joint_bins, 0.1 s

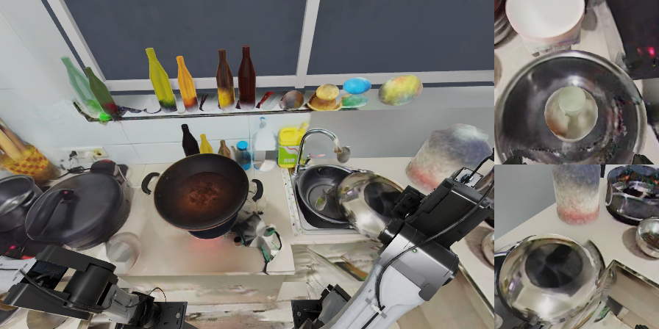R joints -50 48 84 -61 1 0, 144 -453 399, 57 -70 -43, -77 -64 0, 69. L joints 82 83 62 -19 0 -1, 57 699 185, 10 75 -65, 99 -13 1, 71. Camera -104 -49 812, 69 1 -72, -1 -100 -3

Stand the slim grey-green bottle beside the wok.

128 128 128 128 128 128 192 129 129 128 128 128 128 195
